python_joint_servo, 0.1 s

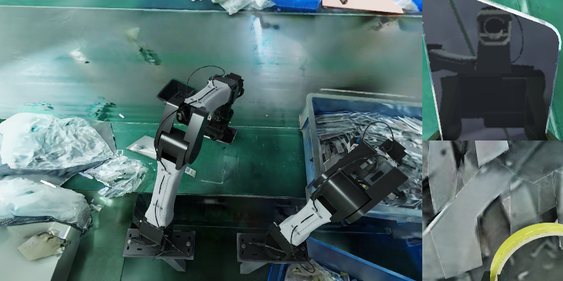R joints -53 101 57 -30 -14 -39, 245 -428 34, 35 -7 -93, -20 -98 0, 7. L joints -25 127 102 -64 -5 -94, 397 6 50, 6 8 -100, 94 -35 2, 73. Camera -132 13 835, 52 2 -85, 4 -100 0
right.servo_j([-0.927, 1.755, 0.994, -0.527, -0.240, -0.689])
right.gripper.move(0.007)
left.servo_j([-0.432, 2.213, 1.777, -1.118, -0.094, -1.646])
left.gripper.move(0.073)

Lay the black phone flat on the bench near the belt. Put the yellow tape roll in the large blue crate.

right.gripper.move(0.000)
left.servo_j([-0.446, 2.229, 1.747, -1.109, -0.120, -1.651])
left.gripper.move(0.032)
